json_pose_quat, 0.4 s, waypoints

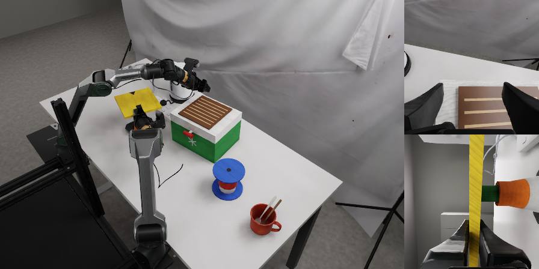R 285 207 166, 27 96 0, 0 0 -100, 10. L 554 93 233, 73 -3 -69, 14 -97 19, 75. Camera -230 -798 1037, 49 55 -68, 75 -67 0
{"right": {"position": [0.285, 0.207, 0.166], "rotation": [0.702, -0.700, 0.095, -0.095], "gripper": 0.010}, "left": {"position": [0.554, 0.093, 0.233], "rotation": [0.060, 0.912, 0.102, 0.392], "gripper": 0.075}}

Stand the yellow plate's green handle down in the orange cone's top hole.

{"right": {"position": [0.286, 0.206, 0.156], "rotation": [0.702, -0.699, 0.096, -0.096], "gripper": 0.000}, "left": {"position": [0.568, 0.089, 0.222], "rotation": [0.064, 0.909, 0.107, 0.398], "gripper": 0.076}}
